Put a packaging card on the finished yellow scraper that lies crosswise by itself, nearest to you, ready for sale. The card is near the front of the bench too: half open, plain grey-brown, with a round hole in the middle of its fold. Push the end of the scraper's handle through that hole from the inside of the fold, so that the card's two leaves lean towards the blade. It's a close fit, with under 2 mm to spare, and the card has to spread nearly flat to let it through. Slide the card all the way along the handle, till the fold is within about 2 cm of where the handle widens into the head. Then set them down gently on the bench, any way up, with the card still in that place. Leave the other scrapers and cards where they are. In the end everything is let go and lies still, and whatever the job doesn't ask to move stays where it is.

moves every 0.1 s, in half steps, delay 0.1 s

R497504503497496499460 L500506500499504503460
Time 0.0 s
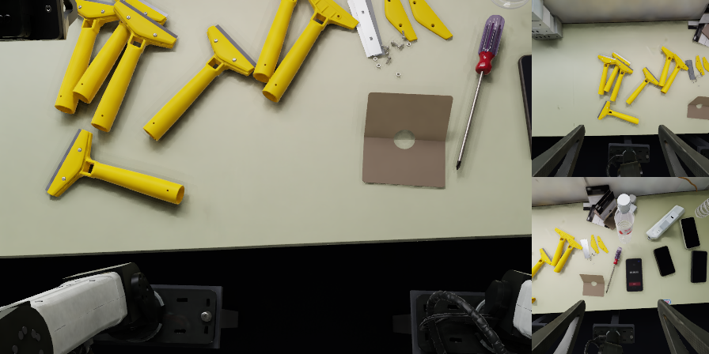C573 R572600319499588548600503497094 L434601321500589546600501498094

R496510506495492498460 L500512500498510505460
R489522515490484495460 L502528499494522511469
R482532520487474494472 L502542499491534516489
R475540525484464491481 L503550501491544521494
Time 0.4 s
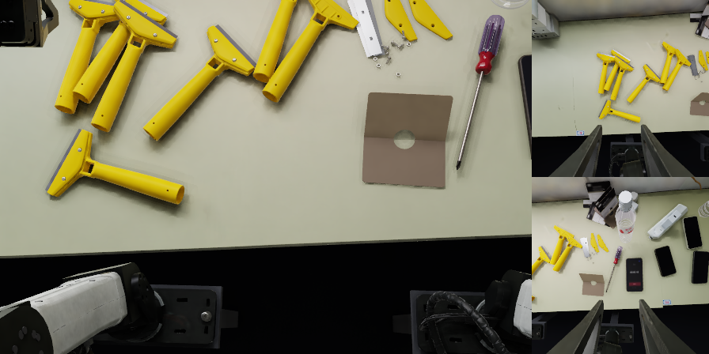C573 R571602320498589545600502501040 L434604321500590543600503493047

R473544524481458490495 L503548503492550523500
R468548523480454488500 L505546502494554522500
R468550521480454488500 L505546502494558522500
R468550517481454490500 L506550500494558522500
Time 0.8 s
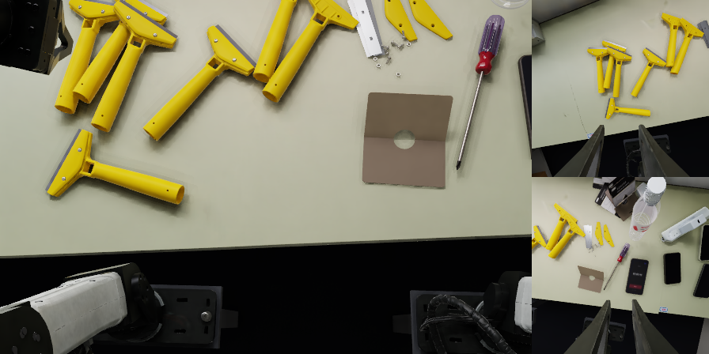C573 R567609325493593536598500520029 L434614320501594535595510471044

R469550514481454490500 L507550497495560521500
R468552512479452491500 L507550495495560519500
R466554511479452491500 L506548493495560519500
R464556508477450492500 L507544491497560519500
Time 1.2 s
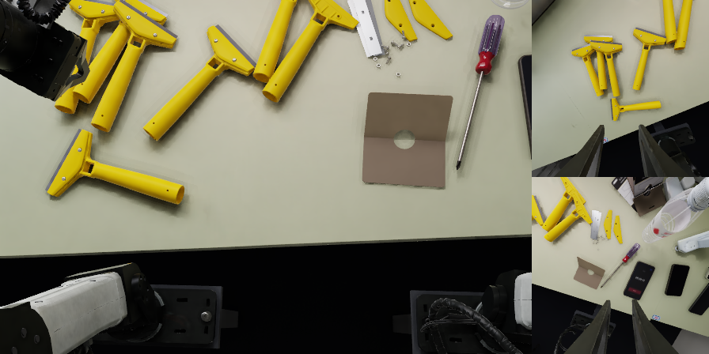C573 R562618329489597523590499543029 L435624318502596527581514443044

R465554503477450492500 L508546488496562517500
R464552501478450494500 L509546486496562517500
R464552497478452494500 L509544484495562515500
R464550495479452495500 L510544481495562515500
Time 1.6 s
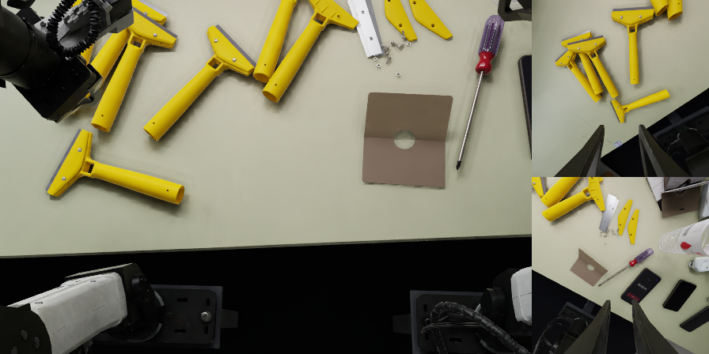C573 R556626332488599511578502563029 L435634315502598520561515422044

R464550495479452495500 L509546479494562513500
R465552492477450496500 L509546475494562511500
R463554489477450496500 L509548473494562511500
R464552486477450496500 L509546473493562509500
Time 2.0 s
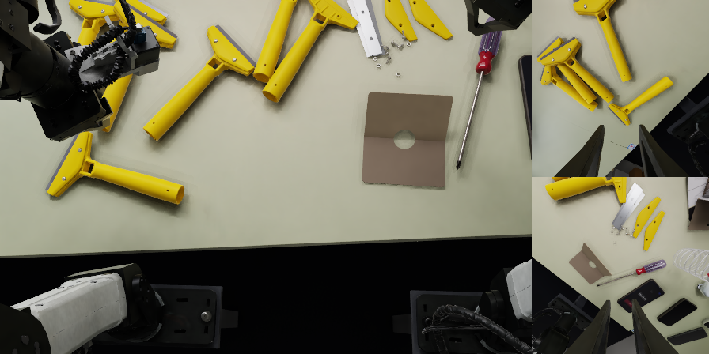C573 R551634333488599501563506577029 L436641312502599514540513409044

R466548483477450496500 L510546470493562509500
R466550479476450499500 L509546468492562507500
R465550477474450499500 L509546464491562506500
R468548474474452499500 L509544464491560504500
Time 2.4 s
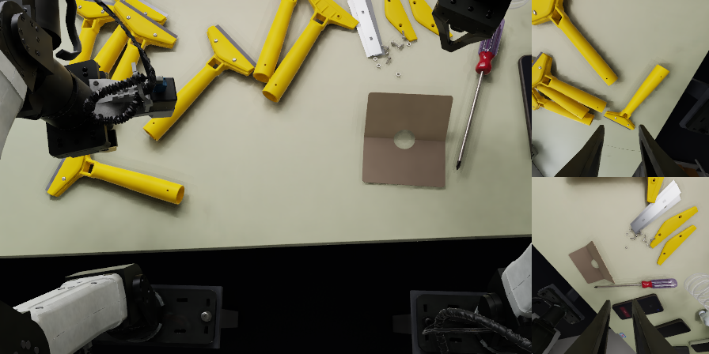C573 R545642333491599490544513589029 L436650308501600508513508401044

R470542473476456499500 L510538466493556503500
R479532474478464500500 L510530470494548502500
R483524474480470499500 L509522473494540502500
R488518475482474498500 L508518476496534501500
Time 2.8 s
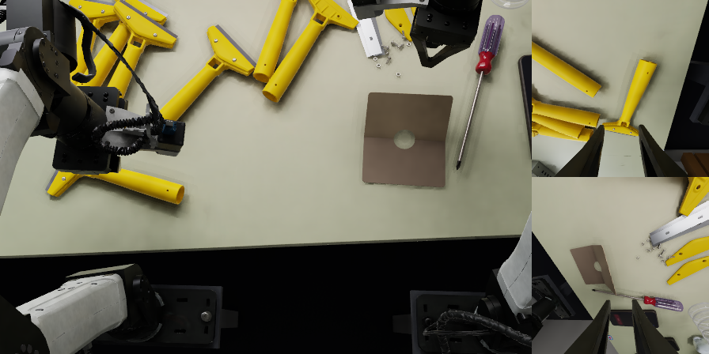C573 R540649332493598481526520594029 L437656304501600504489504401044

R490516474482478498500 L508516476494530500500
R492514475482480498500 L508516476494526500500
R492512475482482498500 L506514476494524500500
R497508475484486498500 L506510478496518500500
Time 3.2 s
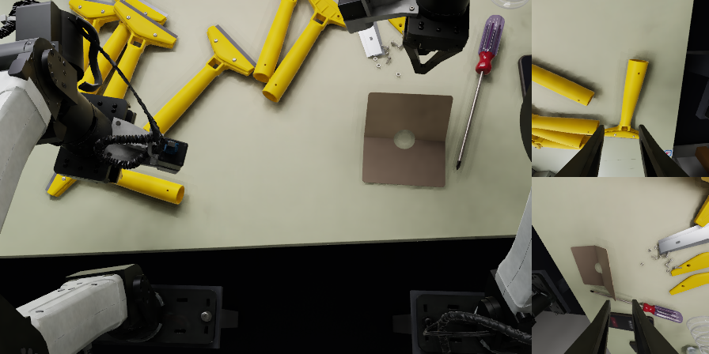C573 R538652331495597477517523596029 L437659302501600502477502403044

R495506476485486500500 L506510478496518500500
R495506476485486500500 L506510478496518500500
R497508475484488498500 L506508478494516500500
R497506475484490498500 L506504478494514500500
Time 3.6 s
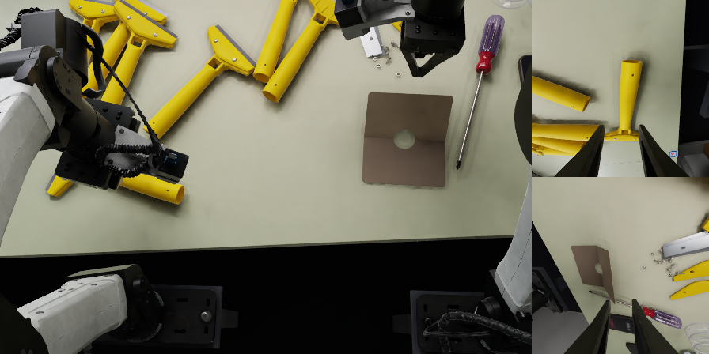C573 R537654331496597476513525596029 L437661301501600501470501405044

R499502477486492497500 L506502483496510500500
R500500478487494499500 L506502483495506498500
R500498478487496499500 L506500483495506498500
R500498478487496499500 L506500483495504498500
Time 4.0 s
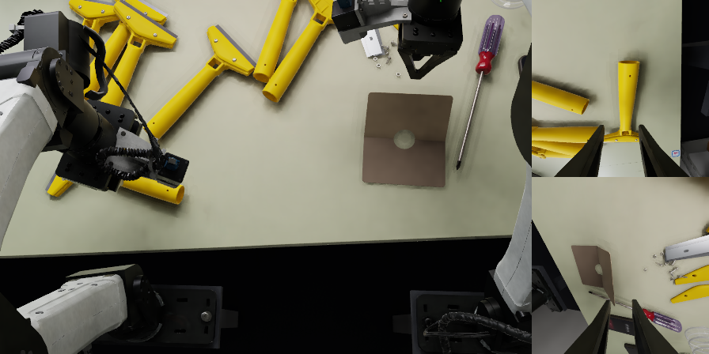C573 R537654331496597475511525596029 L437661301500600501467501406044

R500498478488496498500 L506500483495504498500
R501494480488496498500 L504500483
R501492487493498498500 L505500485
R503494490 L504500488
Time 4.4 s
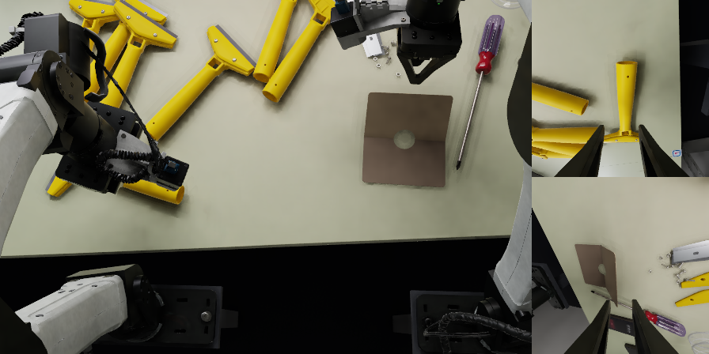C573 R537654329498596471509529595029 L437661300500600501465501406044

R502498495 L504500488
L503500490
L504500494
L503500497
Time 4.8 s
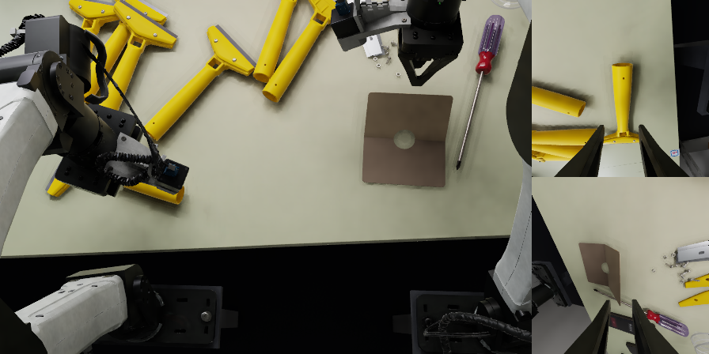C573 R537654328498595469509531595029 L437661299500600499465499406044

hold
hold
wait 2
R500510496494500500500 L499514503
R498518490489500500500 L497530503500496500500
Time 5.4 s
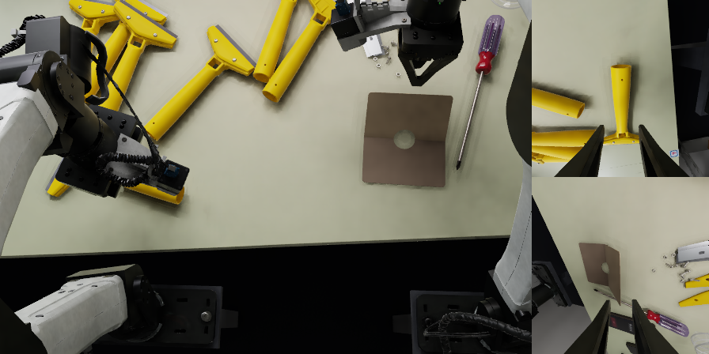C573 R537654328498595469509531595029 L438662298501600498465499406044

R498538479479500502500 L493556505
R496552469474500504500 L489574515505494502500
R495556465476500505500 L488568524509494501500
R493556460479502506500 L489550532512494502500
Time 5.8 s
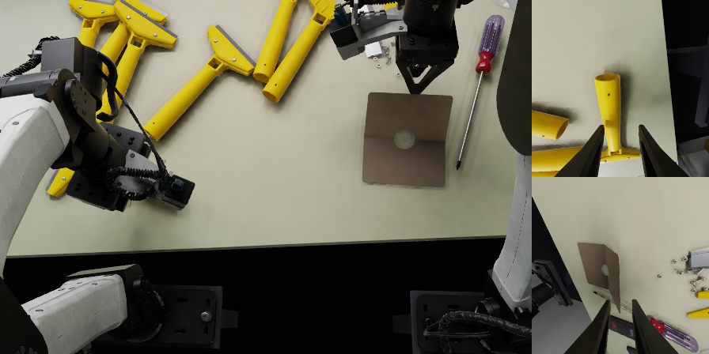C573 R537660326500592461509539592029 L438670296502600495465496406044

R493546466487502505500 L489534526510494503500
R490540480494502507500 L488518524508494503500
R490528491498502507500 L488508529510496503500
R488522496498502507500 L489506526508496503500
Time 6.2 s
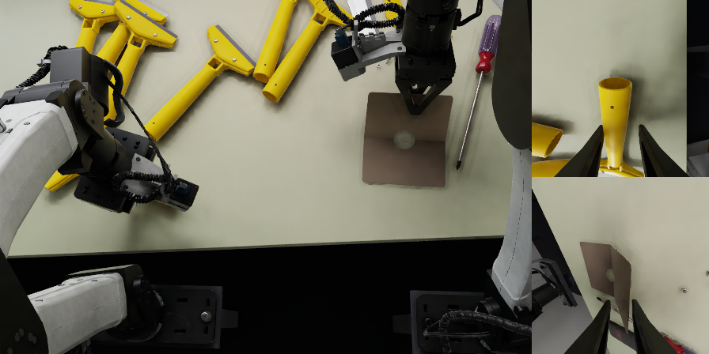C573 R538665322500589455509544589029 L438673296502600496465497406044

R490516495498502507500 L489506521508496503460
R489516494498502505500 L489506521505494502460
R489514494498502505500 L490506517505496502476
R491514493498502505500 L492504514503496503475
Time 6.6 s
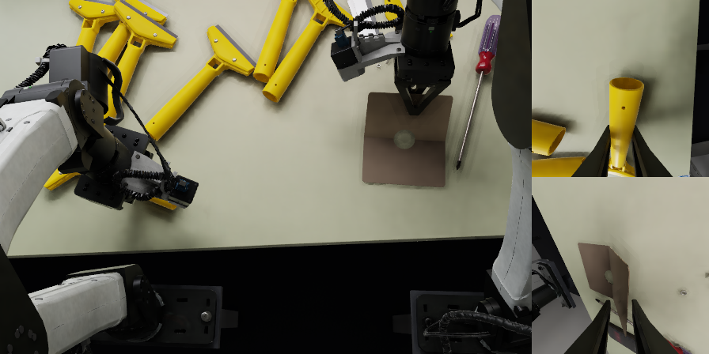C573 R537665322499590456509544589029 L438674297502600497466498406025

R491512495 L492504514503496503475
R493506492 L492504512
R494498490 L492504512
R497490486501500502471 L494498513503494503490
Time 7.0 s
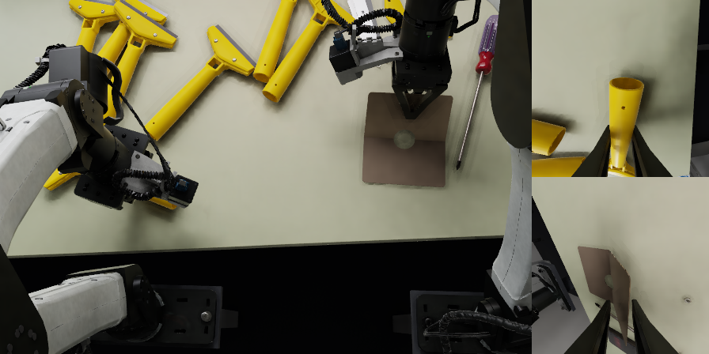C573 R536667321497589455509545589029 L438674297502600497466498406025

R499484486501500502471 L496494512503490503490
R499478487504500500488 L511486511503478503490
R500490506513500499500 L523478510503466503490
R500482506514500499500 L550478508503460503490
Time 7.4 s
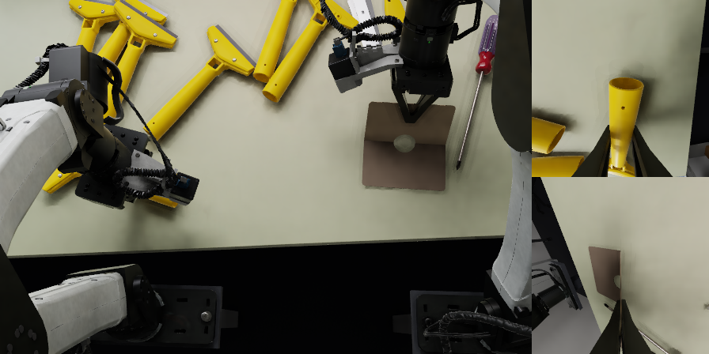C573 R536665317496587450508550586001 L439674297502600498471498404025

R501476508514500499500 L571476506503456503490
R501472508514500499499 L569474505503460503490
R501460508514504499499 L571476504503460503490
R501448508517506500499 L573478506503460501490
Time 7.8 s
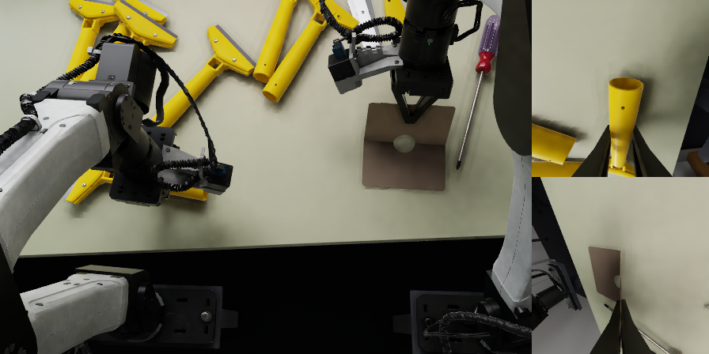C573 R536665317497587451508549587001 L449673297502600498485498401025

R503436507519510499499 L584480506503462501490
R502438506517510500499 L562482506501466502490
R504436500515518500499 L565488511501472502490
R505438496513524501499 L571490517501476502490
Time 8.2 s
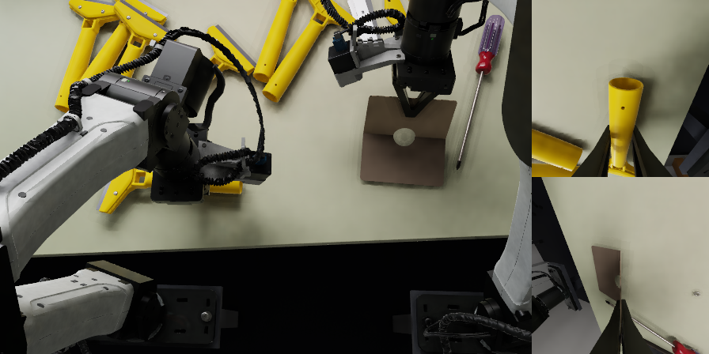C573 R535661318495590456510544589001 L462672297502600499499499400025

R507434491514530503499 L587492524501482502490
R508440488510526503499 L568490525504484500490
R510438487510534505499 L567496529506486500490
R510438487510540505499 L568502531508490499490
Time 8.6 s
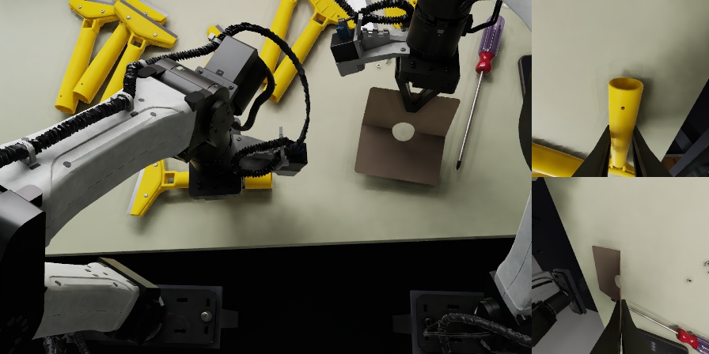C573 R535656317490592461517540590001 L472673298500600497504497400025

R509444486509538505499 L566502532507494497490
R509446490509534505499 L553502531509494496490
R507452491509528505499 L538506526507494497490
R507462491505522502499 L530506521507496497490
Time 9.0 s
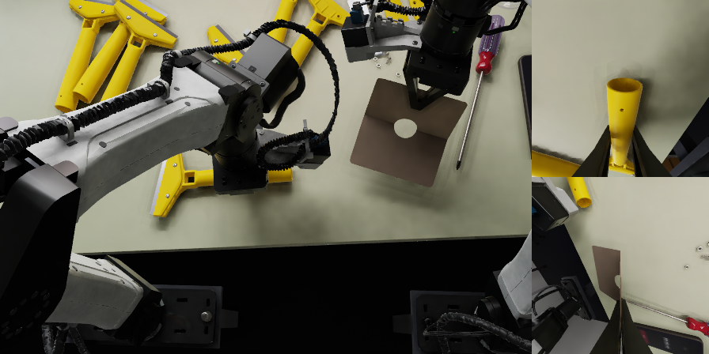C573 R535652316483592465528539588001 L478673300499600496506496400025

R506466493507516502499 L526506518507498497490
R505470496506512500499 L524506516507500497518
R507472495506510500499 L521506515505500496518
R507472497507508502499 L521504515505500496516
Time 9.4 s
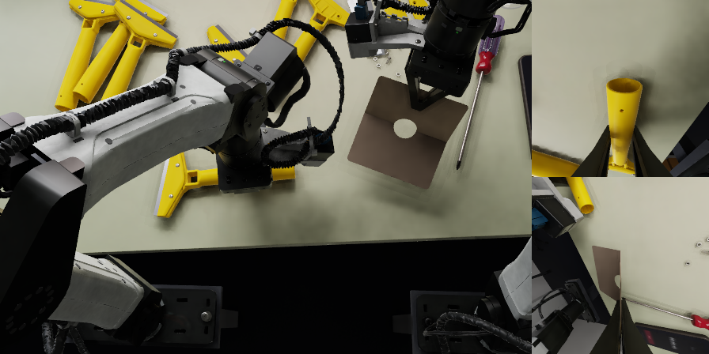C573 R535651315481592466532539586001 L479674301499600497508497400033

R507472497507508502499 L518498512506500498500
R506474498507506502499 L514494509
R505482496 L510494509
R502494495 L503494507503500492500
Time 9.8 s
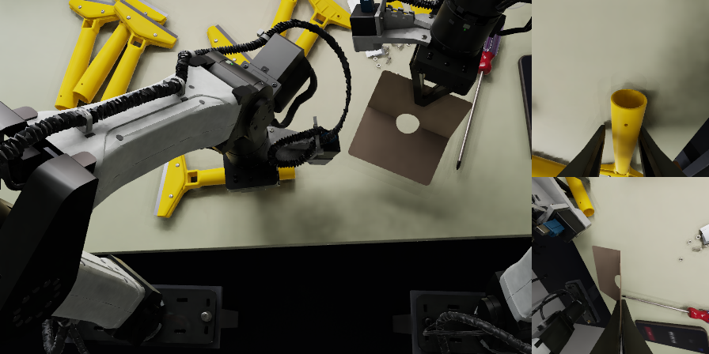C573 R536647316479593471535535587001 L482675302501600499508499400041

R502500495 L498496505503500486500
R501502497 L490498502504500471500
L483498496504502460500
L480494493504504451500
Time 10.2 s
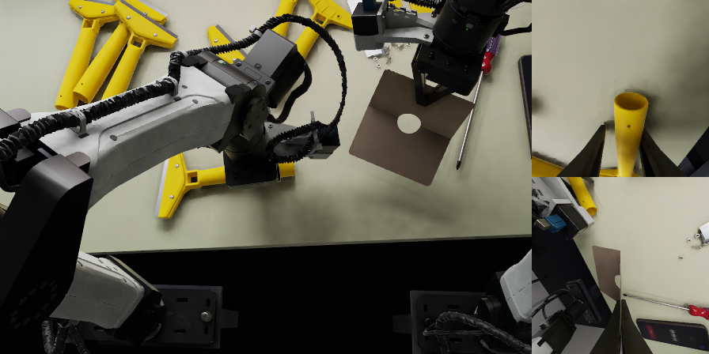C573 R536647315479593470535536586001 L481675303510599501510500401041

L488494492505508447500
L495494493508510443500
L498494490508510443500
L497494488510510442500
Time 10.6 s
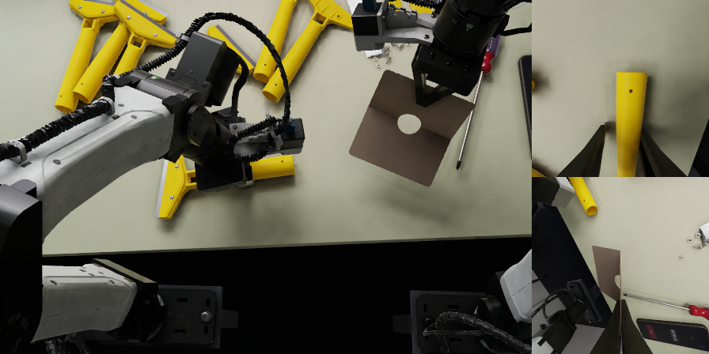C573 R536647315479593470535536586001 L478675303531595502512499401041

L497494486508512443500
L499496486507512458500
L499498486508512460500
L500500483507510458500
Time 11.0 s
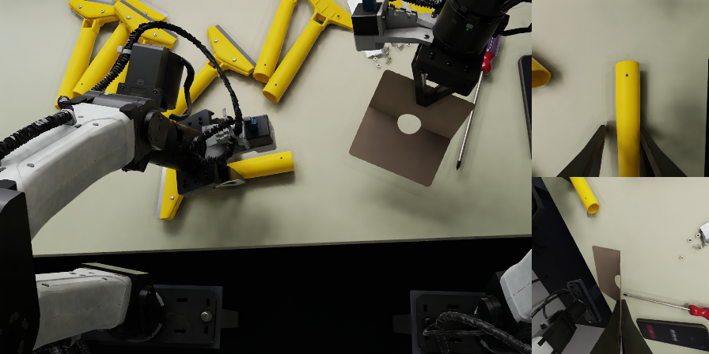C573 R536647315479593470535536586001 L476675304551586505511499401042

L500500483506508461500
L503500481505508464500
L503502481505508468500
L503502481503506475500
